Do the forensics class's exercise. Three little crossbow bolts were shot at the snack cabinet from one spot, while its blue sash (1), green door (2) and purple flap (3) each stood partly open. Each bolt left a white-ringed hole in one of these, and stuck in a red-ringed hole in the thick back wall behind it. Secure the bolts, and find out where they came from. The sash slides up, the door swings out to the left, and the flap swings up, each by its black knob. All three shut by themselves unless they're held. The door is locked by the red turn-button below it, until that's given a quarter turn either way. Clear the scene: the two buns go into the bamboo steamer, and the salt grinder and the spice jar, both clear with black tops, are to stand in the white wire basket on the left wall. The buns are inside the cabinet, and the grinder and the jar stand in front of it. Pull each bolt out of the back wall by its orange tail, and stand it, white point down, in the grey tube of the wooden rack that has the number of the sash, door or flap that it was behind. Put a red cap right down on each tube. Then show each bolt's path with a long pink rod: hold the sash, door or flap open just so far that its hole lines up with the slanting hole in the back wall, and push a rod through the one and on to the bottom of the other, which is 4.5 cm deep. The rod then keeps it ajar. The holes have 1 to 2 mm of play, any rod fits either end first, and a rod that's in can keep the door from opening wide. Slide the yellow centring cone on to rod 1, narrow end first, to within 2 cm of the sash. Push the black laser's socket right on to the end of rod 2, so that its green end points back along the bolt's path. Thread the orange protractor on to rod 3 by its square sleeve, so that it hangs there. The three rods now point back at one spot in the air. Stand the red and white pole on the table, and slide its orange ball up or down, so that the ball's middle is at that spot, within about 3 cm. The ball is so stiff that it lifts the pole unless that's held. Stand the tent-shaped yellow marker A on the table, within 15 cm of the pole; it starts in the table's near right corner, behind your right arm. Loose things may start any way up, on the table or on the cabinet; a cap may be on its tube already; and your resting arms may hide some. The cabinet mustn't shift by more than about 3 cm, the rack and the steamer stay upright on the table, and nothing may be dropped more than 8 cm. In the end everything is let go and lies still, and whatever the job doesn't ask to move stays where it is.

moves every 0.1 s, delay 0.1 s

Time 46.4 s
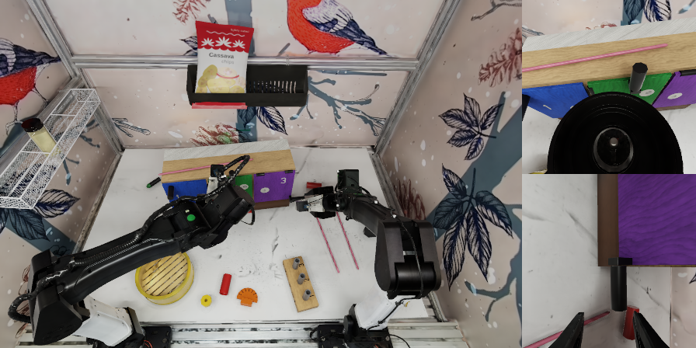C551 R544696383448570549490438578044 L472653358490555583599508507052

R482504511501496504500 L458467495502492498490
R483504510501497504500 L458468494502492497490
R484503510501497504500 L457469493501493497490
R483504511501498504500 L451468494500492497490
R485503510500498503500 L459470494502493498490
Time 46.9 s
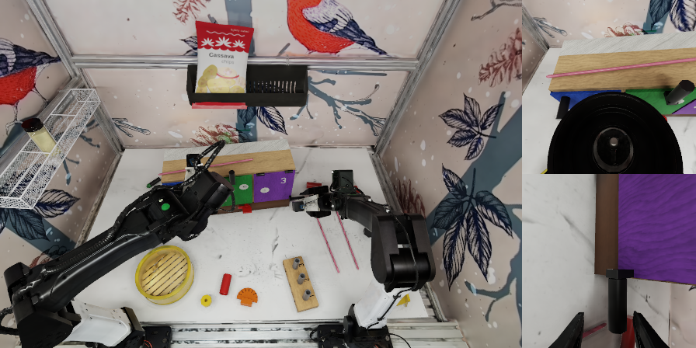C551 R540699385446569549488436576044 L458647358482558579598508516052

R487501508500498503500 L459470492502494498490
R490498507500499503500 L459471492501494498490
R492498506 L453470492501493498490
R492499505 L460472493502494498490
R492500504 L461472491503494498490
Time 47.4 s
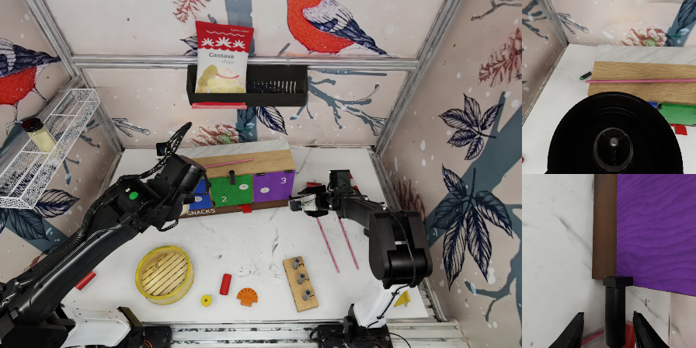C551 R539700386446568549488436576044 L442640359475561575596507526052

R493500503 L461472491502494498490
R495500501 L455470492502493497490
R496499500 L463472491503495498490
R497499500 L464472490504496498490
R498499499 L464471491505496498490
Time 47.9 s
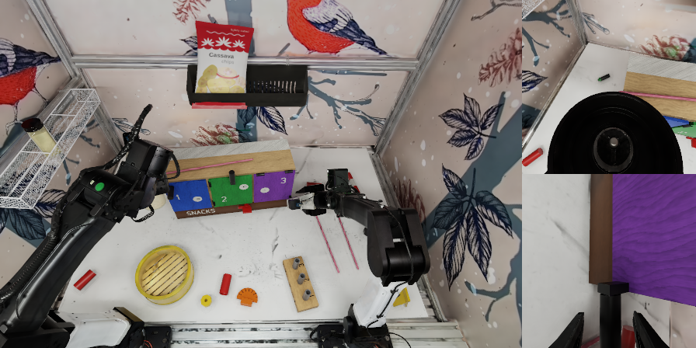C551 R537700387444568549489436576044 L428634359469563571593506535052

L459468493506494497490
L467470493506495498490
R500500500500500500460 L469468492507496498490
R501501500500500500460 L468468493508497499490
R501500500500500500478 L462465494509495499490
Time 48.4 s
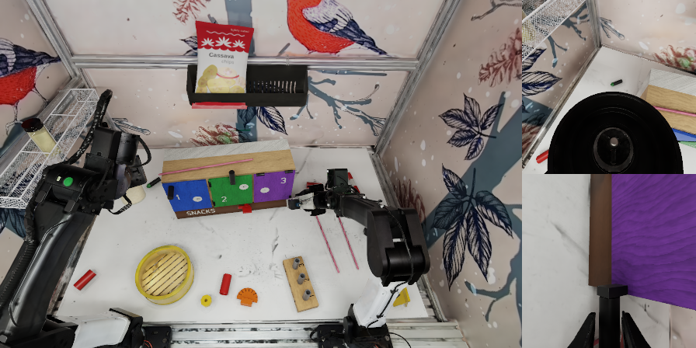C551 R537700387444567548489436576020 L414627358465563569590503543052

R501500500500500500485 L470469494509497500490
R501500500500500500485 L474466496510498500490
R500501500500500500485 L472465498510498501490
R501500500 L466460499512496501490
L473466500511497502490
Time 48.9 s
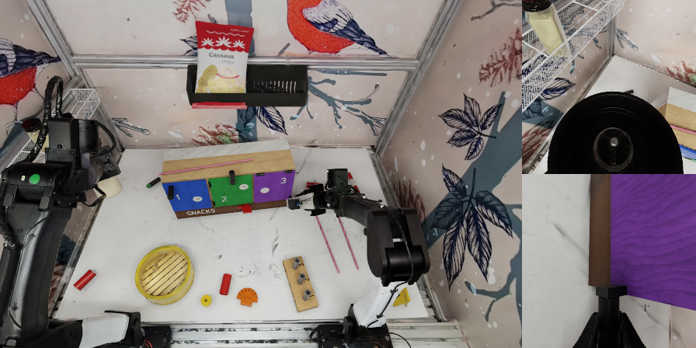C551 R537700387444567548489436576017 L400620358459560569586500551052

L475468501511498503490
L473466502511499505490
L466459503513497506490
L473459502514498506490
L475457502515499507490
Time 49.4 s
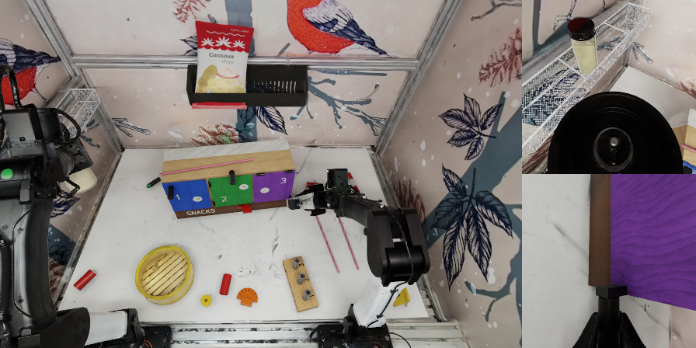C551 R537700387444567548489436576017 L385613357451556567581500559052

L473456501515499508490
L466453501515497509490
L474456501514498509490
R500500495 L474457502514499510490
R501499491 L471457501514499510490
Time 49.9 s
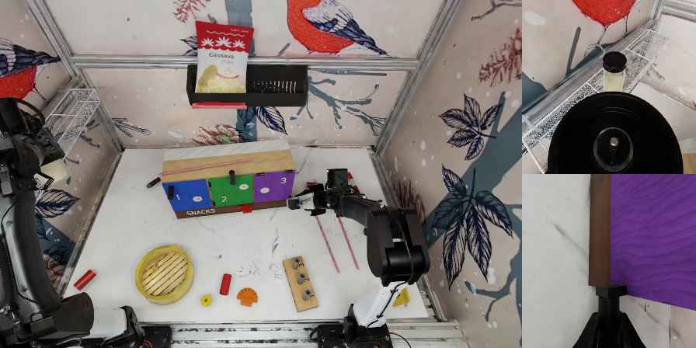C551 R537700387444567548489436576017 L374607357446551567578501563052

R501498487 L463454499515497511490
R501498486 L472457500515498511490
R501497482 L474467502514501510490
R502496481 L472476502512503509490
R502495479 L466483502511503508490
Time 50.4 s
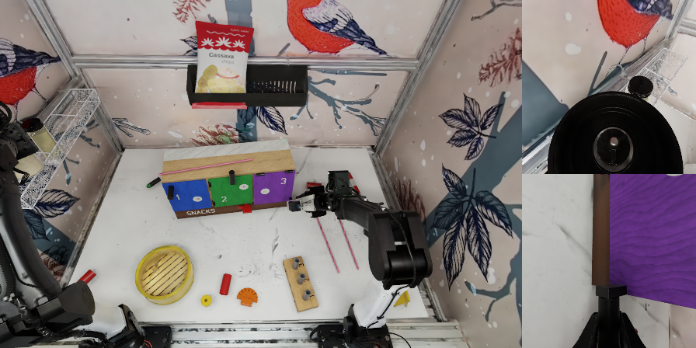C551 R537699385444567549489435576017 L361602356440545566574501567052

R504490470 L476483503510503508490
R505485461 L491479507510505508490
R504486466 L502474508510505508490
R503481466 L505472506510504508490
R504477467 L503473504509503507490
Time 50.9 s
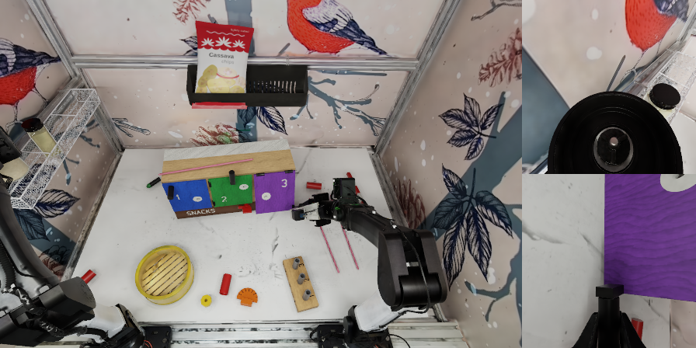C551 R538696375444567548489436576017 L352605355439544566574501568052

R503477469 L503474503509503507490
R503471469 L503475502509502507490
R503467471 L503478501508501506490
R503470476 L503482499506501505490
R502464478 L503487498504500503490
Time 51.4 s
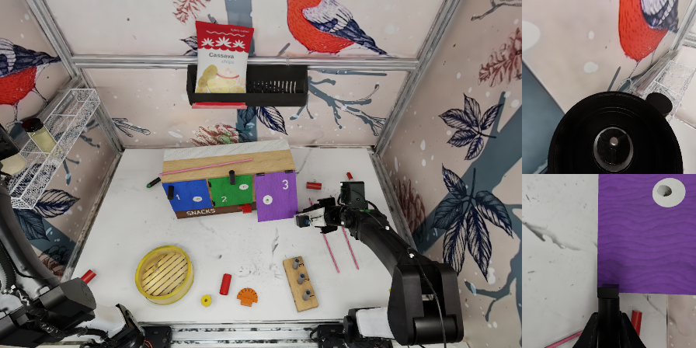C551 R540686364444568548489436576017 L352601357439538569575500566052

R501460480 L501493499
R501463483
R500458486
R500454490
R500458493 L499502500
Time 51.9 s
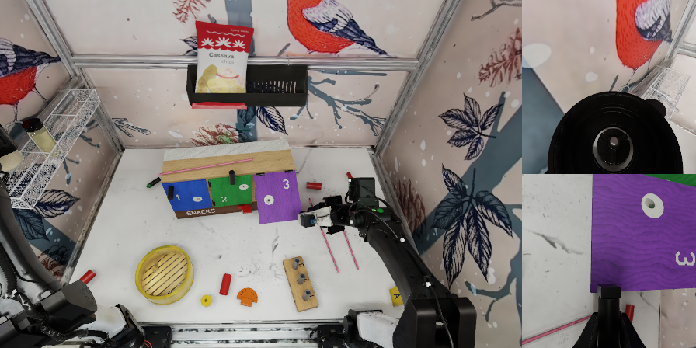C551 R541674358444568547489438578017 L353598356438534571575500566052

R500453498 L499502500
R499450502504499500490 L499502500
R498454504504499500490
R498457510504499500490
R498464513
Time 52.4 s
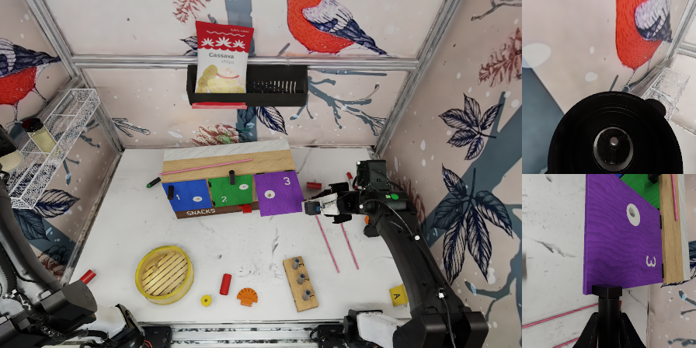C551 R541658358444568546488438577017 L353598356438534571575500566052

R498467514
R499477511
R499483511
R499488510
R499488510
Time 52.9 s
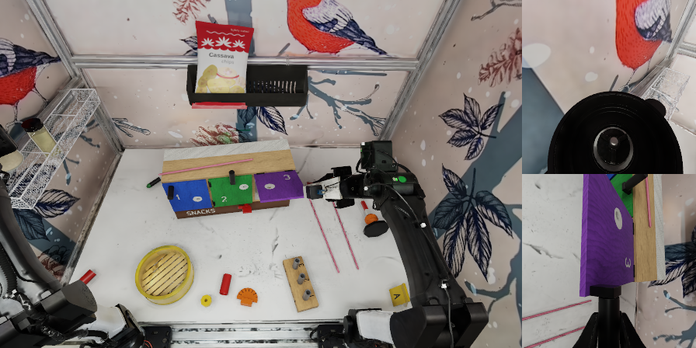C551 R540647362443567547488436576017 L353598356438534571575500566052

R499489510
R500493508
R500495506
R500495506
R500495506
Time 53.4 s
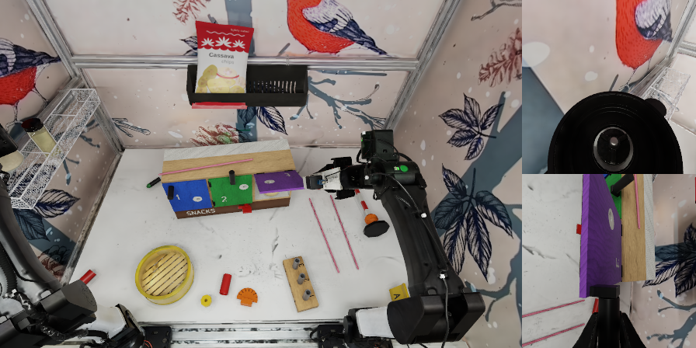C551 R540642365443566548488436576017 L353598357438535571575500566052

R500495505
R500498503
hold
R501502499
R501502499
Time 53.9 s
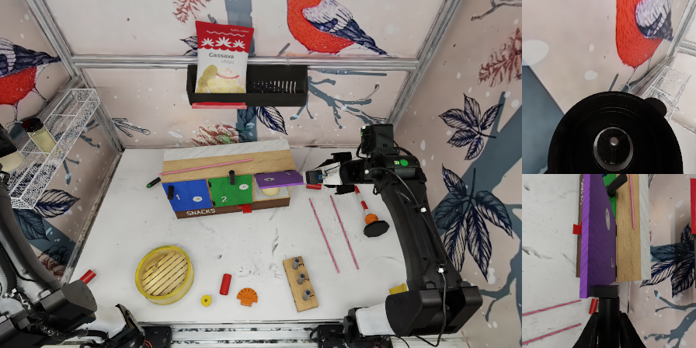C551 R539640367443566548488435575017 L353598357438535571575500566052

R501502499
R501502499
hold
hold
hold
hold
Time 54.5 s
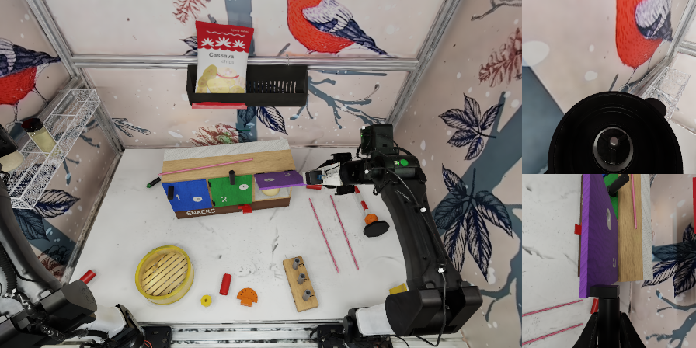C551 R540640366443567547488436576017 L353598357438535571575500566052

hold
L501508500
L502516499
L502527499
L501529498
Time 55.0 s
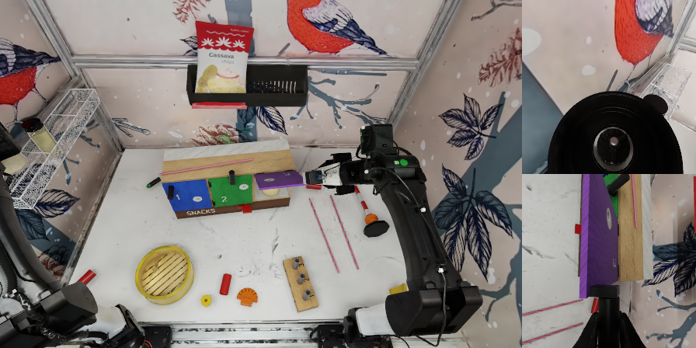C551 R540640366443567547488436576017 L353603357439537570576500565052

L500522498503500503490
L500513499505500504490
L499507499506500505490
L500499499506500505490
L500498499505500504490
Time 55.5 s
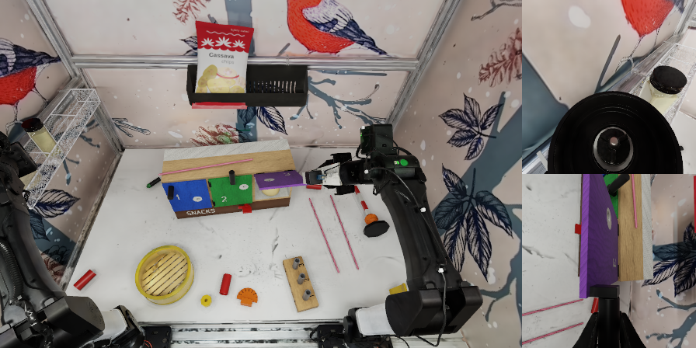C551 R540640366443567547488436576017 L353615356440540569576500565052

L500499499505500504490
L500502499504500503490
L501505498503500502490
L501501499503500502490
L501500499503500503490
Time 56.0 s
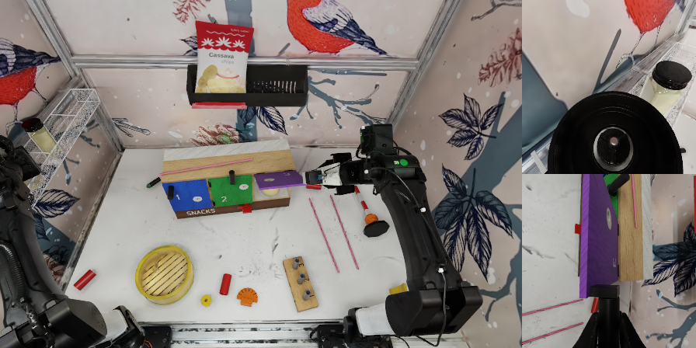C551 R540640366443567547488436576017 L353618357439538570576500565052

L501502498503500502490
L501504498503500502490
L501504498
L501504498
L501504498
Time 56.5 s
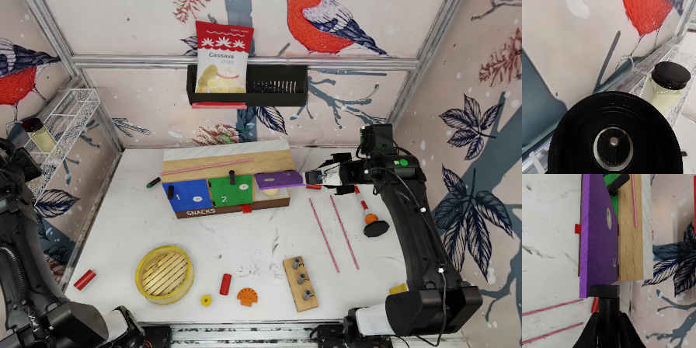C551 R540640366443567547488436576017 L353618357439535571576500565052

L501504498
L501504498
L501504498
L501504498
L501504499
